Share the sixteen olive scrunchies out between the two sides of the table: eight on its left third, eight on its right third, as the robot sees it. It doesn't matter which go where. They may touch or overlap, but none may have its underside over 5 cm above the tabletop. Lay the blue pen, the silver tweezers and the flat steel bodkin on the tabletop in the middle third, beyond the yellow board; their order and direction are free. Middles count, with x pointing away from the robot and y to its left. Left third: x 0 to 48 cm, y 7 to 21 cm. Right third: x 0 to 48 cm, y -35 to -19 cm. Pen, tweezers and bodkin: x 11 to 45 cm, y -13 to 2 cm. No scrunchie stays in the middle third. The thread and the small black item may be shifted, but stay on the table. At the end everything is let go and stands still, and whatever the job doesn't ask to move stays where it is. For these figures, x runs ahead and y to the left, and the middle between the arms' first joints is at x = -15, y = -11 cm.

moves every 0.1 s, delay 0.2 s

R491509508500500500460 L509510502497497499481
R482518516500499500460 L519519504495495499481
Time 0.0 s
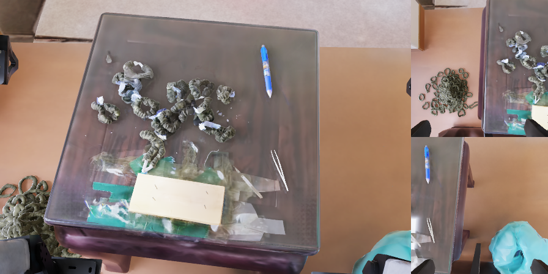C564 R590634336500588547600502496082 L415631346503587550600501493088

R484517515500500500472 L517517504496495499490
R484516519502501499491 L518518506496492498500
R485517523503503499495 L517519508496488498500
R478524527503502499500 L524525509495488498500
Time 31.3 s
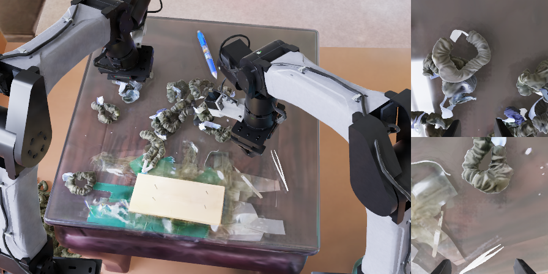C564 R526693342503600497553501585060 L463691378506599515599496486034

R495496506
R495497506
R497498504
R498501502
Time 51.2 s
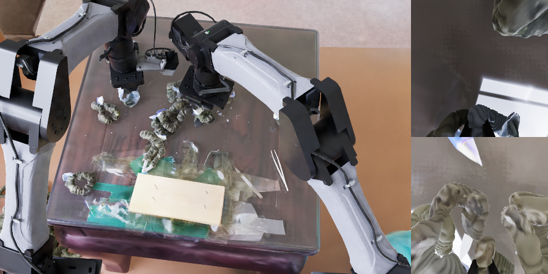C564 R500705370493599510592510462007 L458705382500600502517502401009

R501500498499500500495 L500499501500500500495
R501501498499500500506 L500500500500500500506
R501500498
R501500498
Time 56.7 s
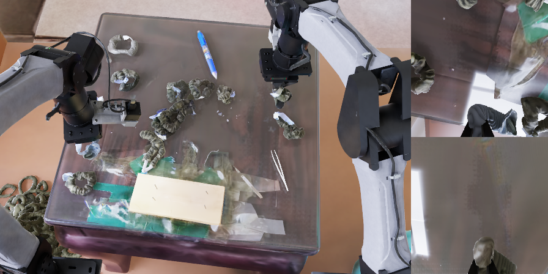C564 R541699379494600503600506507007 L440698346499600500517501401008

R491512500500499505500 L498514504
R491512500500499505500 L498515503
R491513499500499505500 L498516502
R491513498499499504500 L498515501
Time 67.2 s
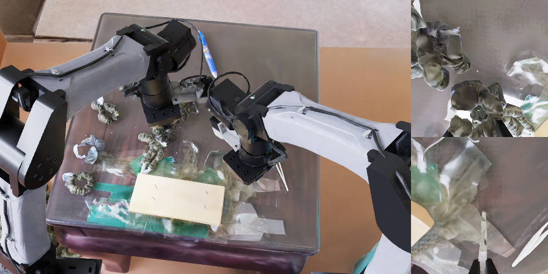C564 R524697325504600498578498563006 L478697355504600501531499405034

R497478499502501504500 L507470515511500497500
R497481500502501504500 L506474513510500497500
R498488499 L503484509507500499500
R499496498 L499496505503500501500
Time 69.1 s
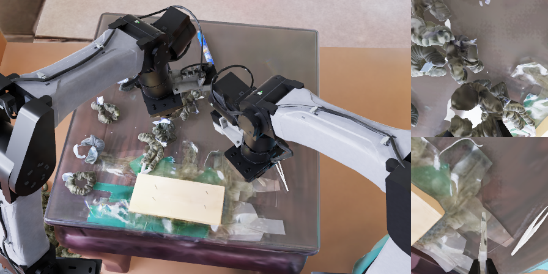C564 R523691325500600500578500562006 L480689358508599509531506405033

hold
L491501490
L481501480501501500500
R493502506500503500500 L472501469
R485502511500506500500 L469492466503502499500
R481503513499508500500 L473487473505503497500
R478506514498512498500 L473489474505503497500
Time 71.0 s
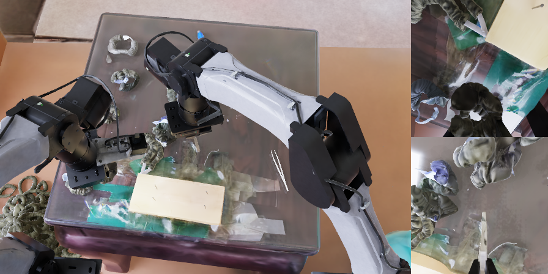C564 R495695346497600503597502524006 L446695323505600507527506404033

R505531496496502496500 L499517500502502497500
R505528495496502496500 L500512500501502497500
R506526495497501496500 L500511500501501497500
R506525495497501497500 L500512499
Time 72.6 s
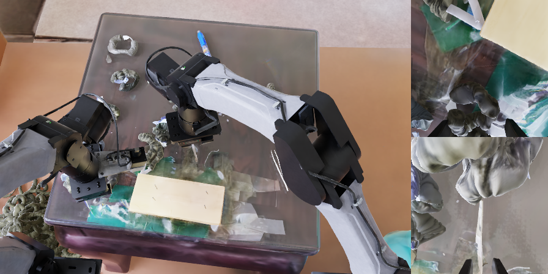C564 R495707345500600500598500522020 L445704323506599509526507404054

R501501500 L501498500
L501498500
hold
hold
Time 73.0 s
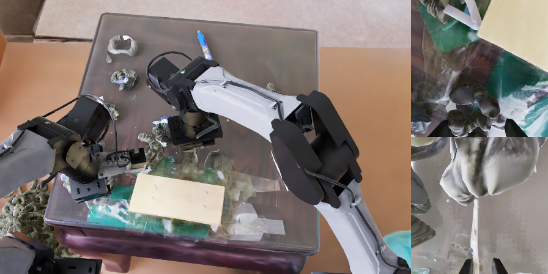C564 R496708345500600499598500522020 L446704323508599509526507404054

hold
hold
R500498501
R500498501
R500498501
R500498500
R499498500
hold
hold
R500498501
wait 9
R499490500 L500485499
R500481500 L501470498
R500468500 L507460503499494500500
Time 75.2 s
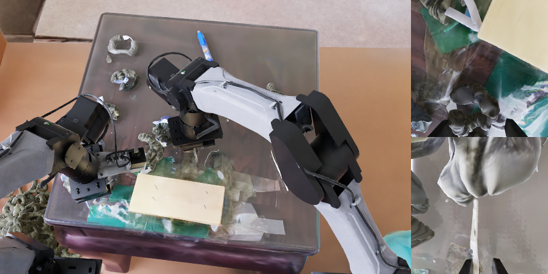C564 R496707345500600499598500522020 L446703323508599510526508404054

R501460500 L512456507497487501500
R508455497 L515471508494480502500
R515454494 L516486506492476503500
R530464488499500499519 L514499507491472504509
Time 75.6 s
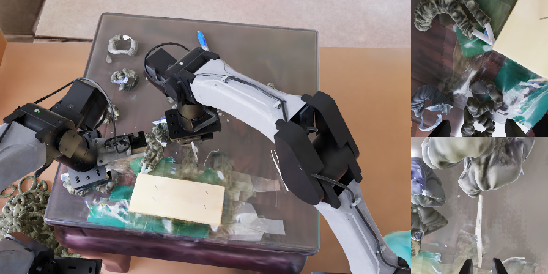C564 R494700346500600500598500522020 L451690327511598514533510406054

R539470487500499500519 L514501511492470504509
R548480487500498500510 L515499516495469504505
R549490491 L517499517496470504500
R530496498502498502500 L510499512497477504500
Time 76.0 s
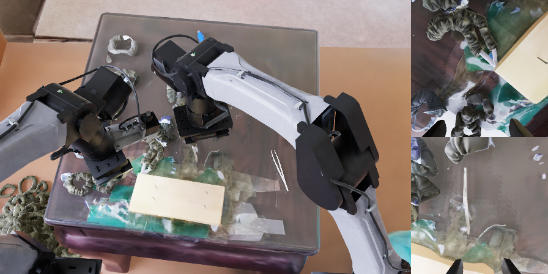C564 R505691340502600497597498522039 L457691329508599507555502416063

R528498499503497503500 L510499512497477504500
R529498498504497504500 L511499513496476504500
R526497498504497503500 L509499512497481504500
R528494499505498503500 L511501512497480505500
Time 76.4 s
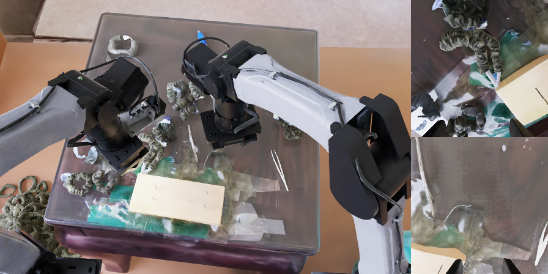C564 R518692336504600495597498523039 L462691334506600505573499432063

R529495499505497504500 L512501512496477505500
R526498498504497502500 L510501510497482505500
R527497499504498502500 L509501511497481505500
R524498500504497503500 L507501509497481505500
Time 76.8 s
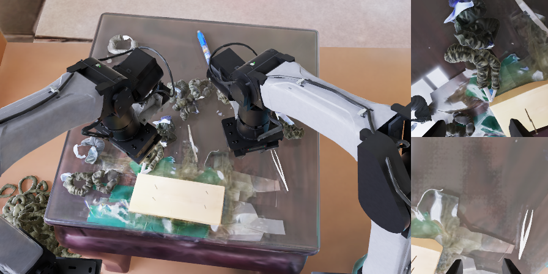C564 R526692334503600496597499524039 L467691337505600504583498444063

R527499497503497502500 L509502511497482505500
R519497500503498502500 L506502506497486505500
R514497501504498502500 L505502505497487505500
R513499500503498502500 L505502505497487505500
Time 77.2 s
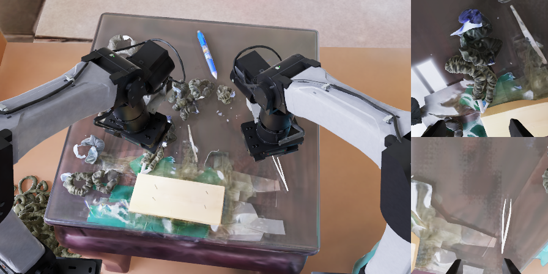C564 R533692333502600496597499525039 L470691340504600503591497459063

R515500499503498501500 L506502506497488505500
R514499500503499501500 L505503505497489505500
R512498500503498502500 L503503503497490505500
R512498500503498501500 L503503502497491505500
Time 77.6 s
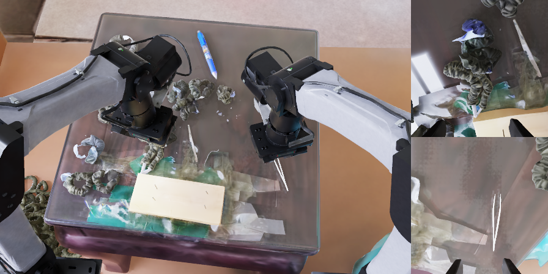C564 R536692332502600496597499526039 L473691342504600502594497467063

R512498500503499501500 L503503503497492505500
R511499499503499501500 L504503503497492505500
R510499500503499501500 L502503502497494505500
R507499501503499501500 L500503500498496504500
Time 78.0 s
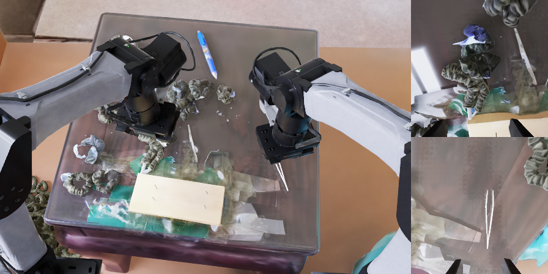C564 R539692331501600496597500526039 L474691344503600501597497474063

R505498502503499501500 L499503499498497504500
R504498502503499501500 L499503498498498504500
R504499501503500501500 L499503498498498504500
R504499501503500501500 L499503498498498504500
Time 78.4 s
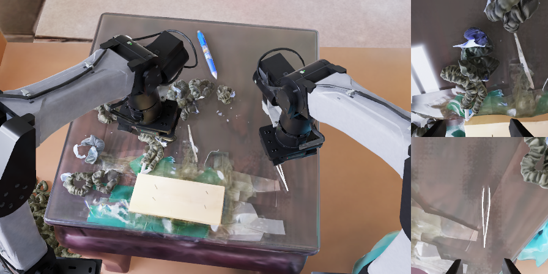C564 R540692331501600497596500527039 L475691344503600501597497477063

R503498502 L499503499498499504500
R502499502 L498502500499499503500
L497501501
L497500501
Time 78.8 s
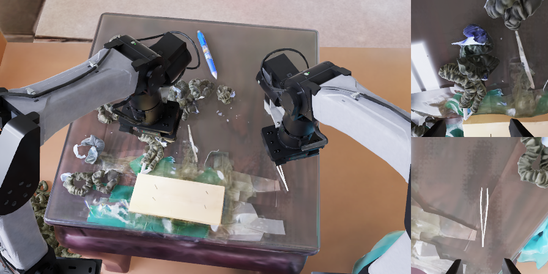C564 R540691331500600499596500527039 L475691343501600499598499478063

hold
hold
hold
hold
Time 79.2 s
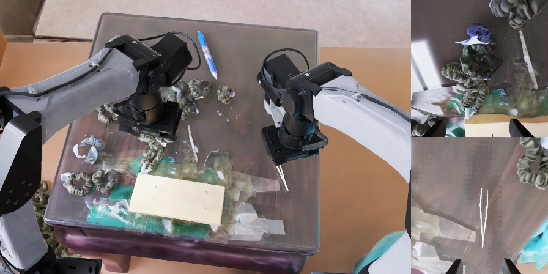C564 R540692331500600499596500527039 L474691343500600499598500478063

R501508501 L502502509500496500496
R501517501500502500500 L505504517500491500500
R501525502 L507506528500485500500
R500528503 L507508532500480500500
R498529504 L503514531500480500500
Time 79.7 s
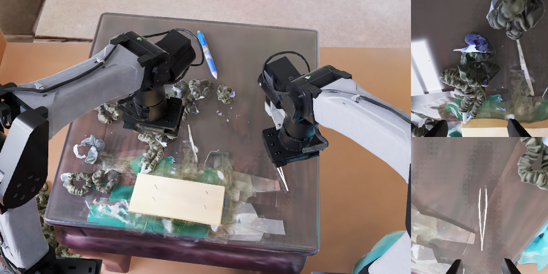C564 R541696330500600499597500526039 L478693349500600499599500485060

R497531504 L500520527500481500500
R498529503 L497527516500486500500
R498525502 L498531512501491500500
R498521502 L499527510502495499500
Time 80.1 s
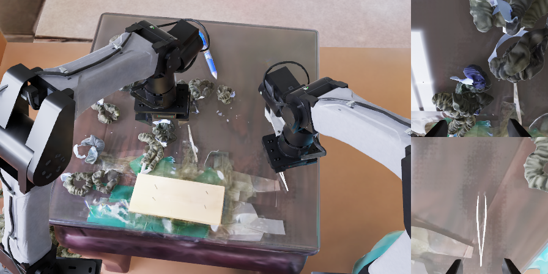C564 R541702331499600501597501526039 L479699355498600497600502501060

R499519502 L497526507502496499500
R499520500498501498500 L496523505501497499500
R500520499497501498500 L496521505502498499500
R501520498497501498500 L497519505
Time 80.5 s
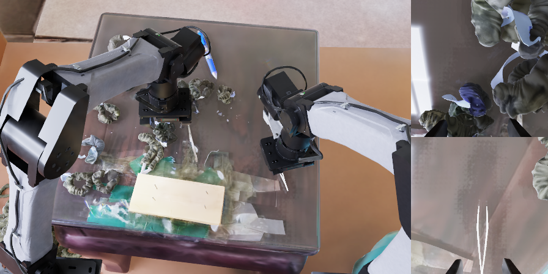C564 R541705332498600502597501526039 L480705356498600498600502503060

R501519498497501498500 L496519504
R501517498497501498500 L496516504
R500514499497501498500 L496512503
R501512498497501498495 L496509503501498499495
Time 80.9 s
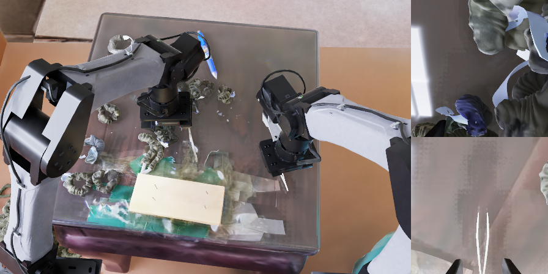C564 R541707332498600502597501526039 L480708356499600498600501503060

R501511497497501498495 L495508502500498499495
R501511497497501498491 L495508502500498500491
R501511497496501498491 L495508501500498500491
R501510497497501498491 L495507501500499500491
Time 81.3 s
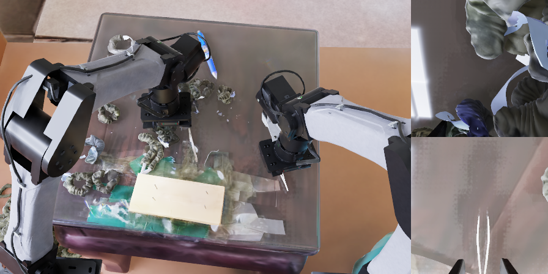C564 R541708332499600502597501526030 L480708357499600499600501504050

R501505498498501499491 L495506501500499500491
R500505497497500499491 L494506500500499501491
R500505497497500499491 L493506500500499502491
R499505497497500499491 L493506500500499502491
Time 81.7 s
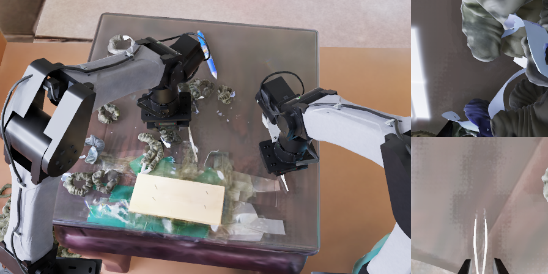C564 R541708332500600502597499526017 L481709357501600499600499504041

R498505497497500500493 L493506499500499502491
R497505496497500501495 L493506500500499502491
R496505496497500501495 L493506499499499502495
R496505496497500501495 L493506499499499502495
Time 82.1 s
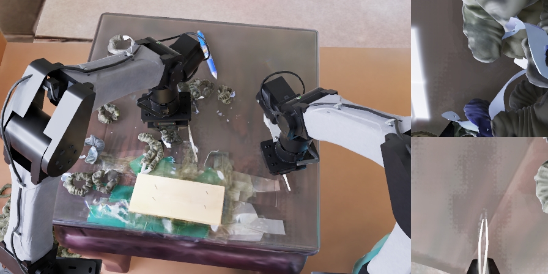C564 R542708332501600502597498525007 L481709357501600499600499504038

R495505496497500501495 L493506499499499502495
R495505496497500501495 L493506499499499502506
R495505496497500501506 L493506499
R496505496497500501500 L493506499
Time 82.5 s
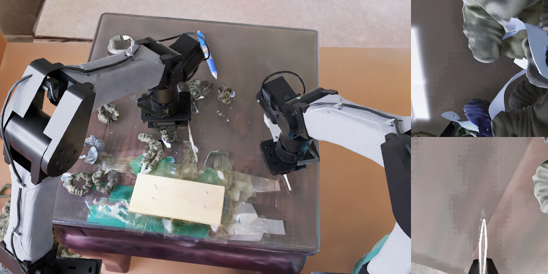C564 R542708332501600502597498525007 L481709357501600499600499504038

R496505496497500501500 L493506500
R496494496497500501500 L493495499
R496484496497500501500 L493485499
R496469496497500501500 L493471499
R495455498 L494456500
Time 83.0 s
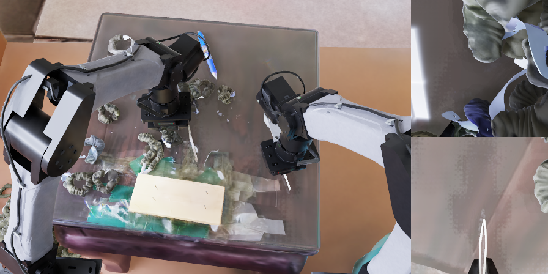C564 R542708332502600500597498525007 L480708357500600499600500504038

R495451499 L497450501
R497451497 L498449499
R499461494 L496457495
R500470493 L496462495
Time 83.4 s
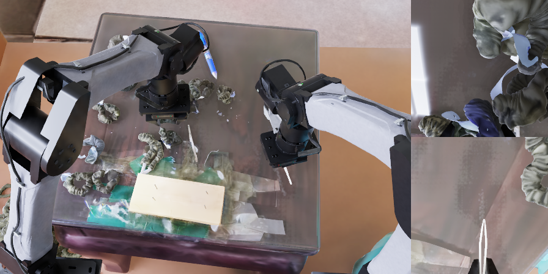C564 R541699333501600500597499525007 L480702358499600498600501505038

R499478493 L497468496
R498481495 L498472498
R497481498 L499474499503501498500
R496481500502500503500 L500474500504501498500
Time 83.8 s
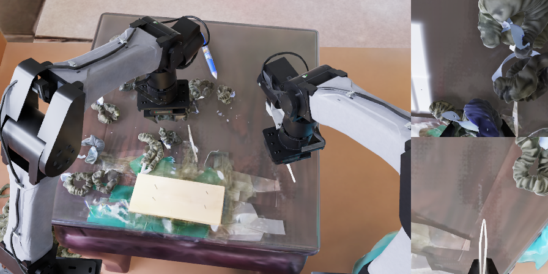C564 R542696332503600497597498526007 L479698357497600495600503505038

R495481500502500503500 L500474501504501498500
R496484501502500503500 L500475501504501498500
R498491499 L500479501503501498500
R500498498 L500487501
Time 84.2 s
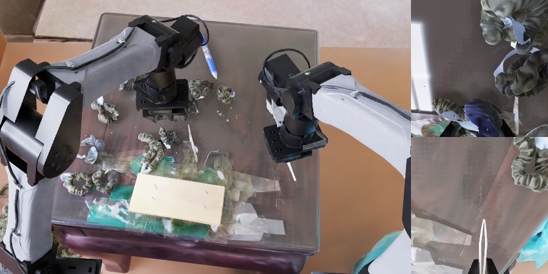C564 R541691332500600500597500525007 L479694357499600498600502505038

L500496500
hold
L500502500
L500502500
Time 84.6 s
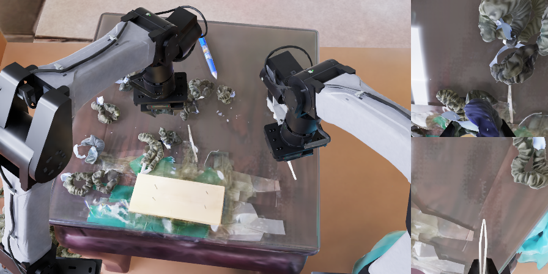C564 R541691332500600499597500525007 L479691357499600499600501505038

L500502501
L500502501
L500502501
L501502500
L501502500
L501502500
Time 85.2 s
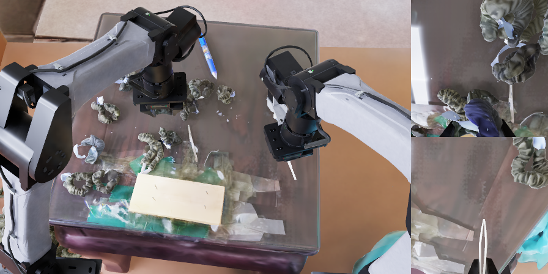C564 R541691332500600499597500525007 L479691357499600499600501505038

L501502500
L501502500
L501502500
L501502500
L501502500
L501502500
L501502500
R489501508500502500500 L489502506500505500500
R477502515500504500500 L478503512500511500500
R466502523500506500500 L467503518500516500500
R461505523499506499500 L462504520500519500500
R466506519498507498500 L466504518500520500500
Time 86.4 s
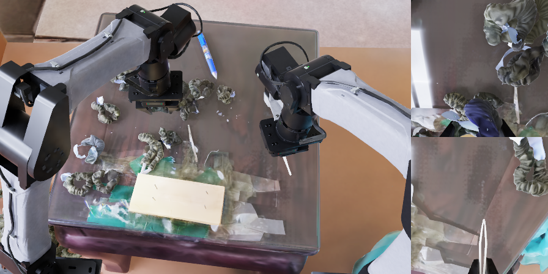C564 R534690338498600502598501522007 L472691361499600499600501497038

R468506517497507498500 L468505517500522500500
R469506516496508497500 L468505517500523500500
R470507515496507497500 L469506518500522500500
R469508514495507496500 L468506520500523500500
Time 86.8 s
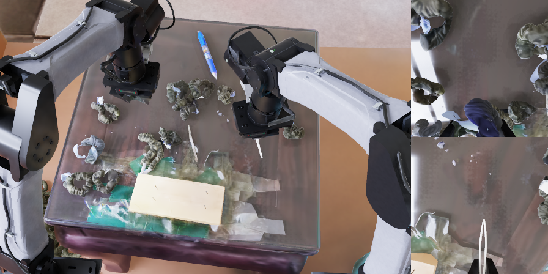C564 R524690346497600503599502517007 L462691366499600499598500481038

R470509513495507496500 L467505521500523500500
R471509513495507496500 L469505519500522500500
R473515511495507496500 L466506518500523500500
R473519511494507495500 L464508518499524500500
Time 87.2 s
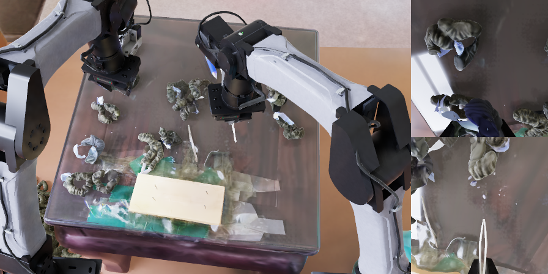C564 R512690355496600504599503511007 L451692374500600500593500463038

R478521507494506495500 L468509516499522501500
R488528501494505495500 L477518511498518501500
R499532493494503494500 L486525504498514500500
R502532492494502495500 L493528503498511500500
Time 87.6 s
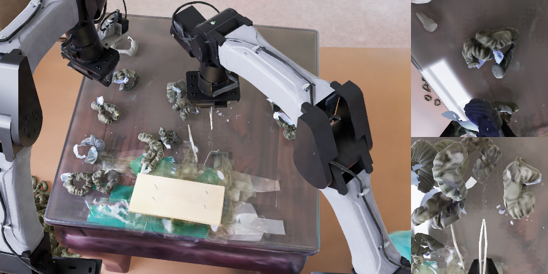C564 R502693361496600504600503505007 L440694380500600500584500446038

R501533493495501496500 L494528503499507500500
R501534494495500496500 L495526502499505500500
R500533495496500496500 L496524500
R500530496497500497500 L497522500
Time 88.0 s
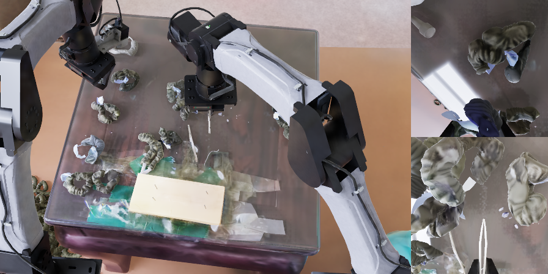C564 R503697360498600502600502502007 L439699381499600499579500439038

R500528495497500497500 L498521499
R501527495497499497500 L498521498
R500526495497499497500 L498521497
R501527495497499497500 L498521497
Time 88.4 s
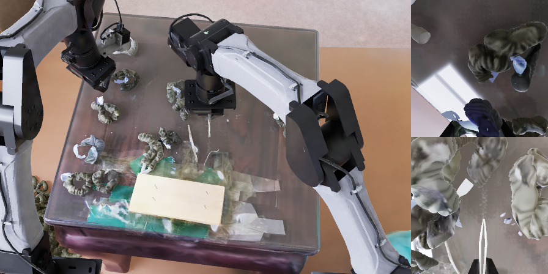C564 R503700360498600502600502502007 L439703381499600500578501437038

R501525494497499497500 L498518497
R501524494497499497515 L498515497498499500522
R501521494497499497515 L498513497498499500522
R501519495497499497510 L498512496498499500513
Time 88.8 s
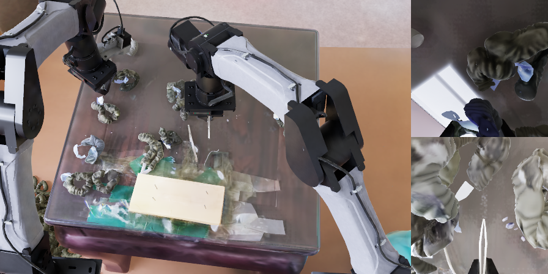C564 R503702360498600502600502502011 L439705382499600500578501437046

R501519494497499497500 L498511496
R501519494496499497500 L497511496
R502518494497499497500 L498510496
R502513496497499497500 L498507498
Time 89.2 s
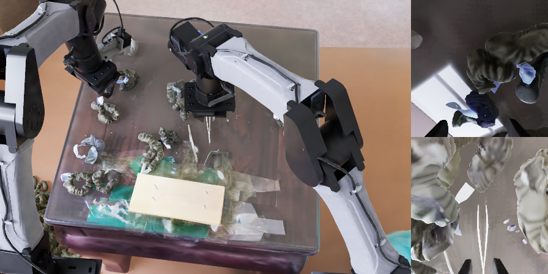C564 R502704360498600502600502502021 L438706381499600500578500438059

R501505498 L500503499
hold
R500495501
R499495501
